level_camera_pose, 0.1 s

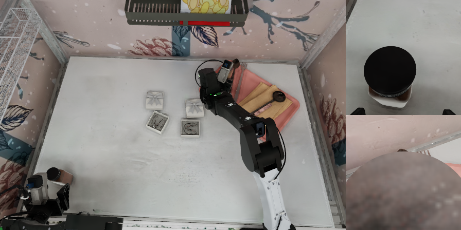R 216 820 575, 48 44 76, 85 -3 -53, 44. L -396 789 115, 0 59 80, 100 -4 2, 71. Camera 882, -1 90 44, 100 1 0
R554705394548544576585497447044 L401697279500559580600496502071

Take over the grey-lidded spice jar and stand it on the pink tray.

R554708394547543577586498448038 L398701286498559581600499502072
